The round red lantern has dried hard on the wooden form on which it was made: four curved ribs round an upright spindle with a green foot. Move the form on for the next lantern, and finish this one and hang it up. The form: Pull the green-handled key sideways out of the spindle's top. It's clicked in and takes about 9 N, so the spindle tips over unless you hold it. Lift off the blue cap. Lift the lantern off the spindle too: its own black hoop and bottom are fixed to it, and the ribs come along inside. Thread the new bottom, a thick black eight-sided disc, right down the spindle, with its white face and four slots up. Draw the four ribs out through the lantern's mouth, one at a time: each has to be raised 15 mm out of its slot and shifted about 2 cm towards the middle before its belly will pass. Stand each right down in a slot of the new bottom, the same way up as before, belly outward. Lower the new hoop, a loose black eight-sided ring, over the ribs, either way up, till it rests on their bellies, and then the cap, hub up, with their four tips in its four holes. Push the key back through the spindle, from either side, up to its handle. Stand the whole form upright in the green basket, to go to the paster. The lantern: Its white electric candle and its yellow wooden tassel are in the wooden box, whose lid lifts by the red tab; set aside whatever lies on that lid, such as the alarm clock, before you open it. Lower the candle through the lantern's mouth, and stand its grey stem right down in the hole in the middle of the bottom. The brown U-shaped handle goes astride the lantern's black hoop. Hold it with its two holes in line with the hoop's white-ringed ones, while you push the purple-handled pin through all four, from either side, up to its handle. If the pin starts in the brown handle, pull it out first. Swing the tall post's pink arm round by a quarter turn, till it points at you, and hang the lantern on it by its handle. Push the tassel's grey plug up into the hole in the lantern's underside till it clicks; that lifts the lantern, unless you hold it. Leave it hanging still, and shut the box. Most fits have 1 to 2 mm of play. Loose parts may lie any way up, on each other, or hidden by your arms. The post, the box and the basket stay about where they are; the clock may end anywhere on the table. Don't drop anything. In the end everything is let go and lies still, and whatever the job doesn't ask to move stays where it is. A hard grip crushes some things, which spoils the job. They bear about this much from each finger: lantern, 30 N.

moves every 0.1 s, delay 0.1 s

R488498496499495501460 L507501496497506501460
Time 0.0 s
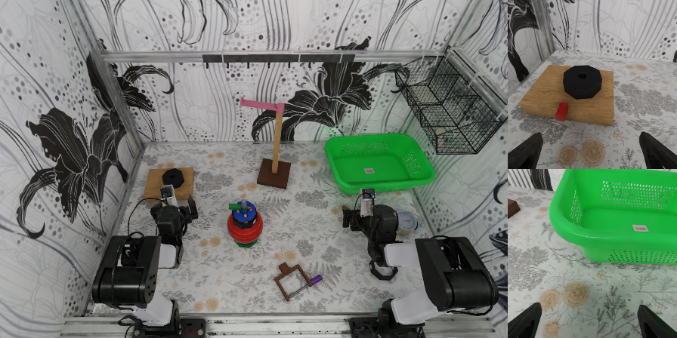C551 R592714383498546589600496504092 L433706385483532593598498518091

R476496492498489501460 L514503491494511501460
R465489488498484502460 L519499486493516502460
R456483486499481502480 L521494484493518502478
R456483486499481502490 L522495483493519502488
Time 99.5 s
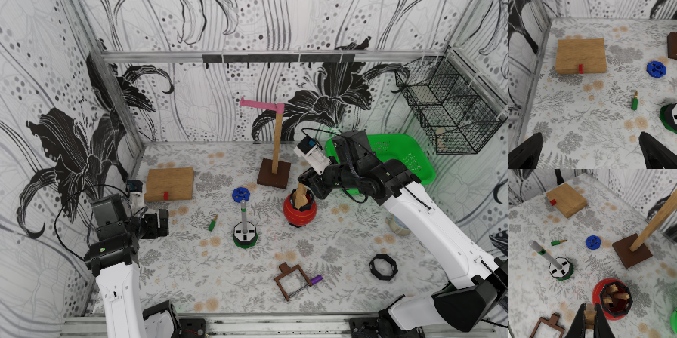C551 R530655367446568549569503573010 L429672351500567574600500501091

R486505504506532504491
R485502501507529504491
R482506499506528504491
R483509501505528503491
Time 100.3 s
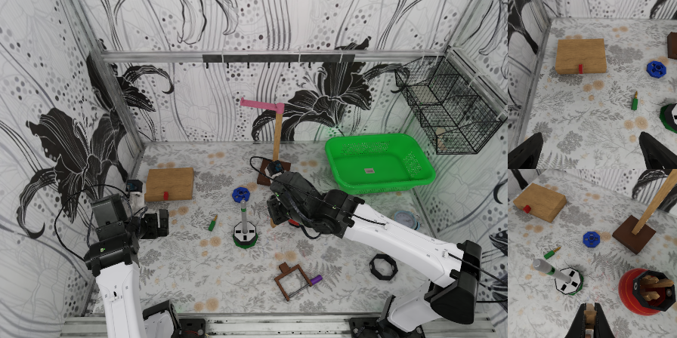C551 R513666359467569564590501544010 L429672351500567574600500501091

R482506498506526502491
R484507497506527501491
R486506498506525501491
R484509498506525500491
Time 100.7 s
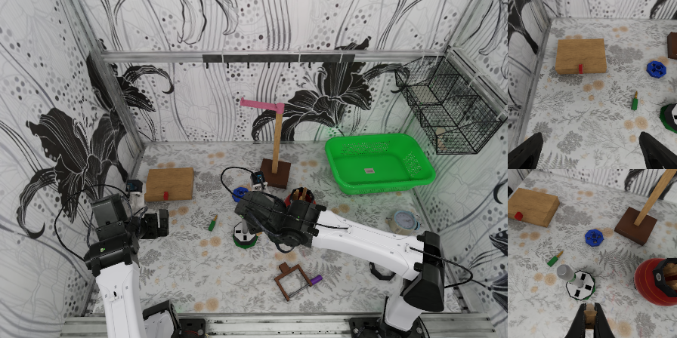C551 R501671355478569569596502528010 L429672351500567574600500501091

R488509499506524500491
R489507501506522500491
R498503502506517499491
R506503509507513500491
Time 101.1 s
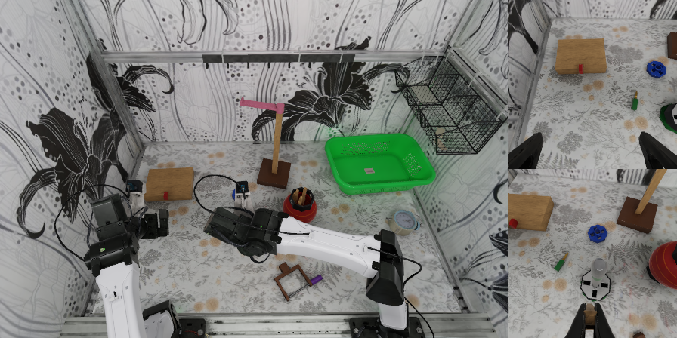C551 R492677352489569572599504511010 L429672351500567574600500501091

R511502515508510500491
R509503518508508501491
R507505518508507500491
R507503518508506501491
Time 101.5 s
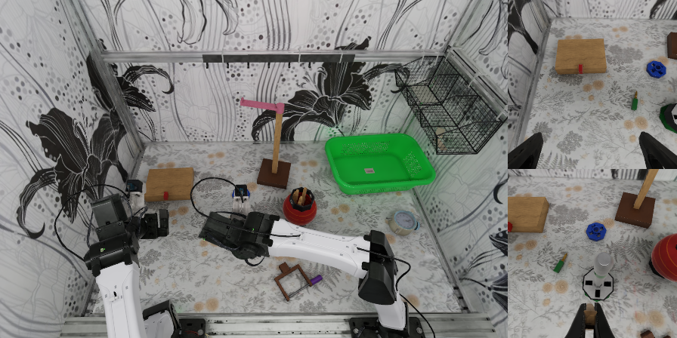C551 R491679352492568572600506506010 L429672351500567574600500501091

R507503517507506499491
R508505514506505497491
R508504513506504496491
R508507512506504495491
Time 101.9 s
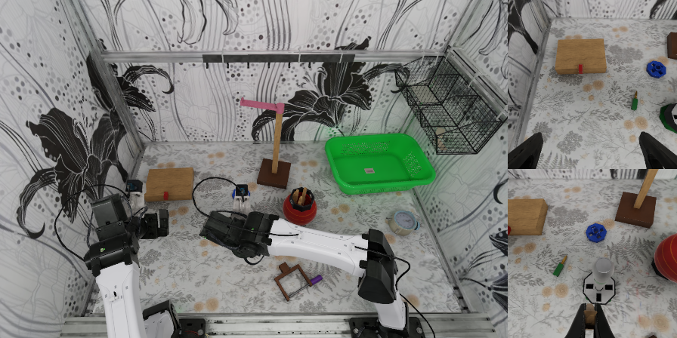C551 R491681354492568573600507504010 L429672351500567574600500501091

R509507512506504495491
R509506511506504495491
R510503511506504495491
R509501511506504496491
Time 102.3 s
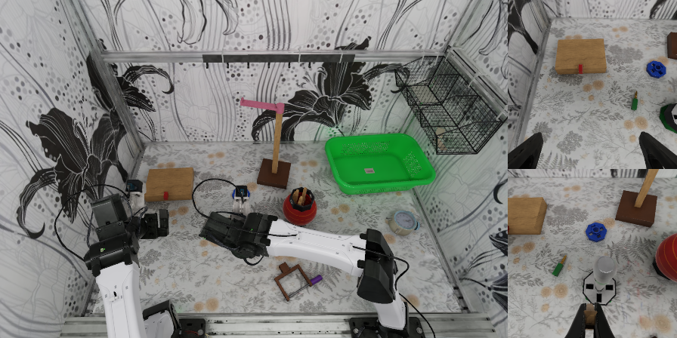C551 R491682354492568573600507504010 L429672351500567574600500501091

R510501511506504496491
R509501511506504496491
R509501510505504496491
R506499507504503497491
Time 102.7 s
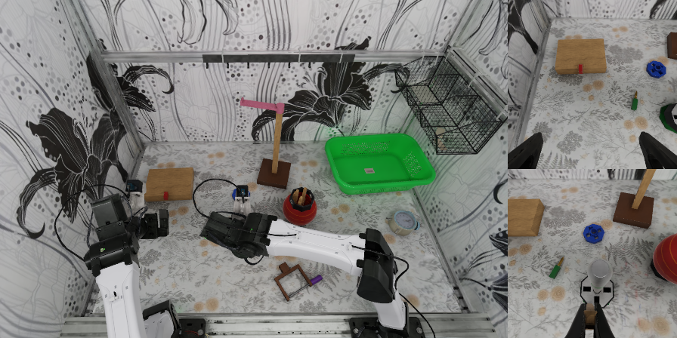C551 R492683355494567574600505503010 L429672351500567574600500501091

R504499504503502498491
R502499502
hold
hold
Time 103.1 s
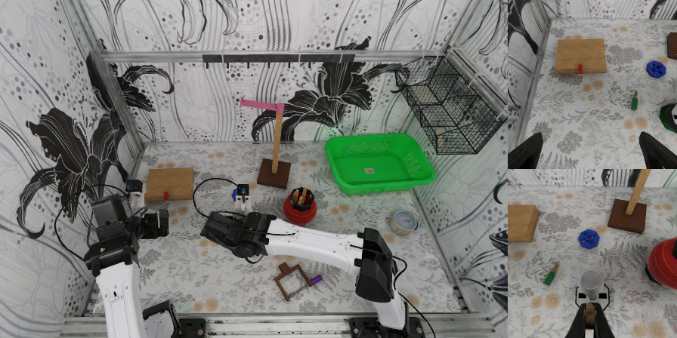C551 R493683357497564577600503501010 L429672351500567574600500501091

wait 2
R501502498
R502504497499499499491
R502503497
R501500497
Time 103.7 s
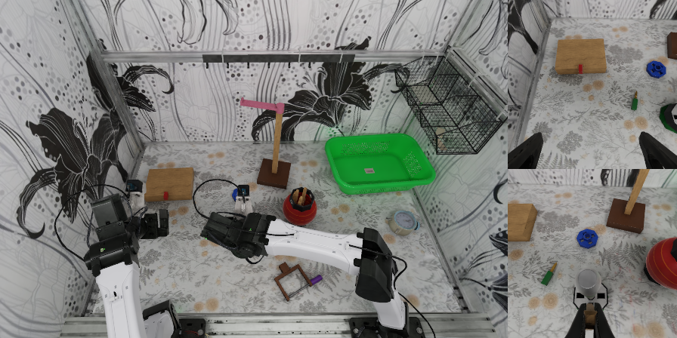C551 R494684357498564577600502501010 L429672351500567574600500501091

R499496498
R499496498
R499496498
R499496498
R499496498
R499496498
R499496499
R500496499
R500496499
R500496499
R500496499
R499493500
R499491500500498501491
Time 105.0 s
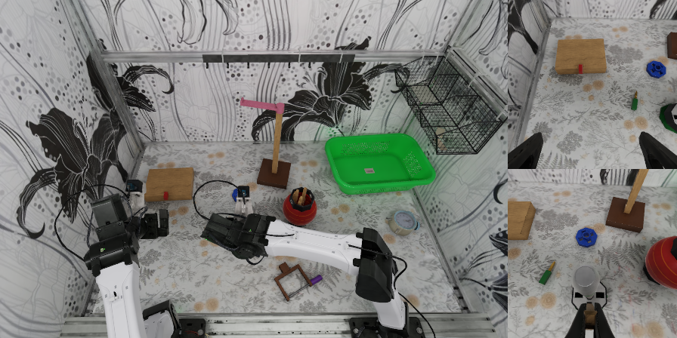C551 R494684357499564576600501501010 L429672351500567574600500501091

R498492500
R498493499
R498494499
R498496500
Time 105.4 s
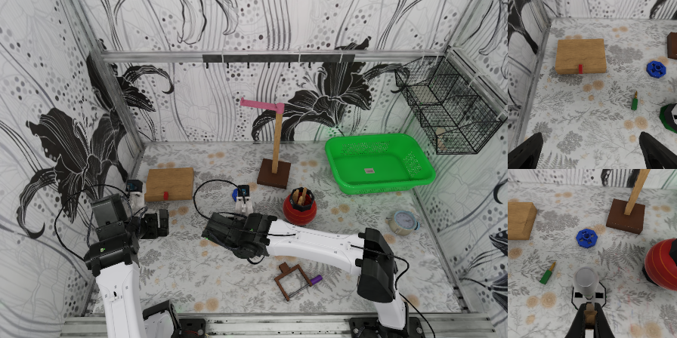C551 R494683357498564577600501502010 L429672351500567574600500501091

R498496500
R497496500
R497496499
R498496500
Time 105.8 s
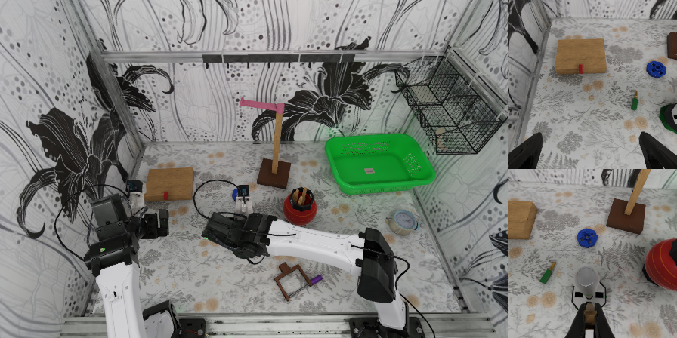C551 R494683356498564576600501502010 L429672351500567574600500501091

R499497500
R499498500
hold
hold
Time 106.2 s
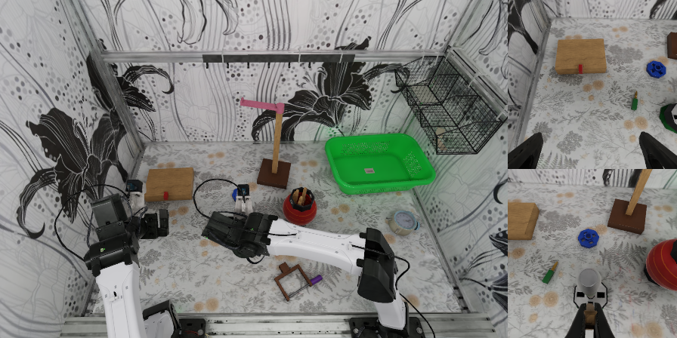C551 R493682356497564576600502503010 L429672351500567574600500501091

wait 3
R501503501
R501504501
R501507501500500498491
R500510501
R500513501499500497491
R499516501499500496491
R500518501499500495491
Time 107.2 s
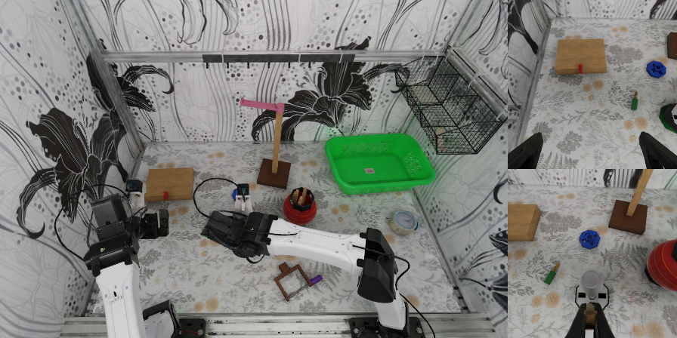C551 R493682357496564577600503503010 L429672351500567574600500501091

R499521501498500495491
R499521501498500495491
R499521501498500495491
R499520501499500495491
R499520501499500495491
R500519501499500495491
R501514500499500496491
R501507500
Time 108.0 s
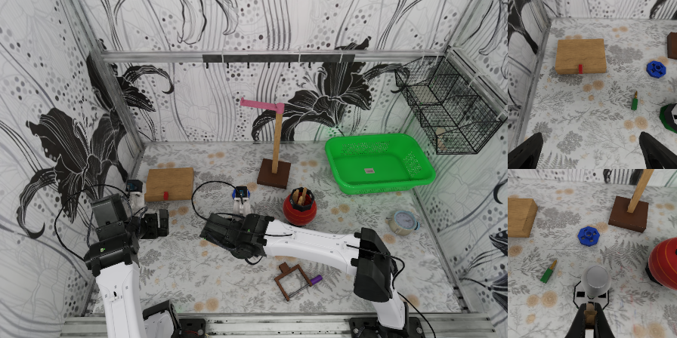C551 R493685357498565576600500503010 L429672351500567574600500501091

R501507500
R501507500
R501506500
R501506500
R501506500
R501506500
R501506500
R501506500
R502505500
R502506500
R502501500499500500491
R503496500500500501491
R504491500500500502491
R504486499501500503491
R505482499501500504491
R506479499501500505491
R505482499501500504491
R505485499500500503491
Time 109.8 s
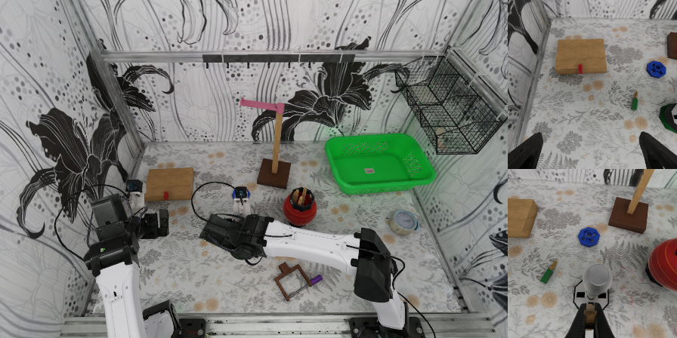C551 R492685357498564577600500503010 L429672351500567574600500501091

R504487500
R504486500
R504486500
R504486500500500503491
R504486500
R504486500
R504487499
R504487499
R503487499
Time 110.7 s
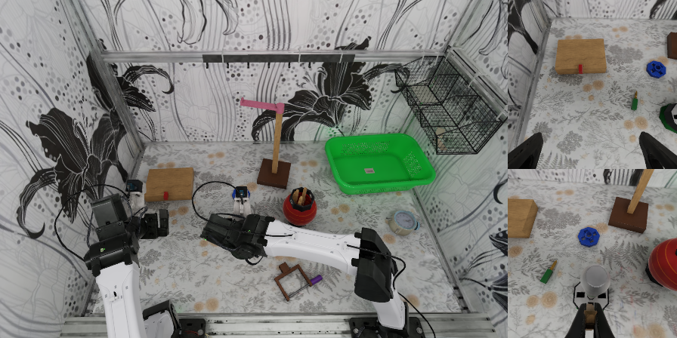C551 R493685357498565576600500503010 L429672351500567574600500501091

R501488499
R499489499502500503491
R498491500502500503491
R497494500
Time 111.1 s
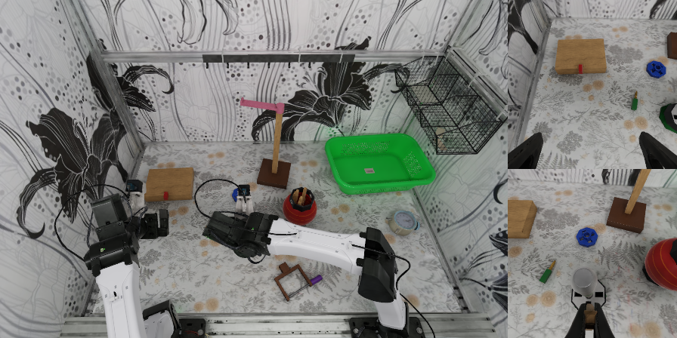C551 R494683357497565576600501503010 L429672351500567574600500501091

R497497500
R497498500
R497498501
R498498501
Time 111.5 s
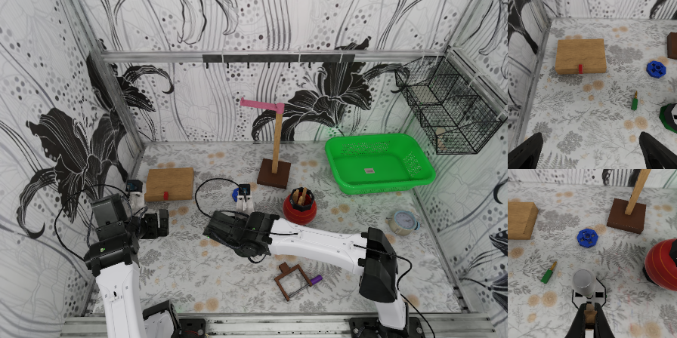C551 R494683357497565576600502503010 L429672351500567574600500501091

R499498502
R499499501
hold
hold
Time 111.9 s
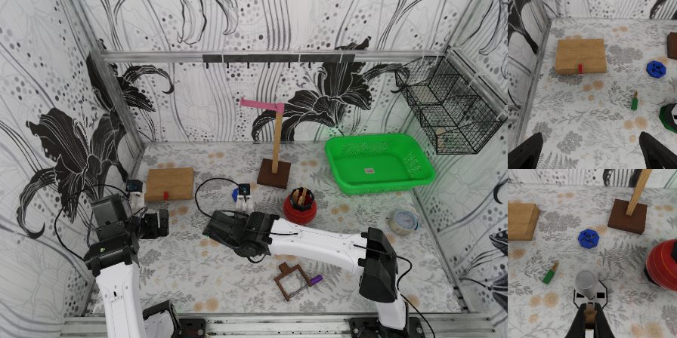C551 R494682357496565576600503503010 L429672351500567574600500501091

hold
hold
R500501502500501499491
R500503502
R499507502499501498491
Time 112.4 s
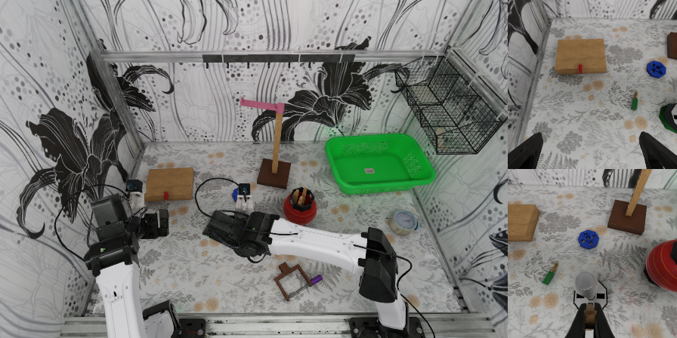C551 R494682357496564577600503502010 L429672351500567574600500501091

R499511501499500497491
R498512501499500496491
R498515501498500496491
R498518502498500495491
R498519502498500495491
R497518501498500495491
R498516501498500496491
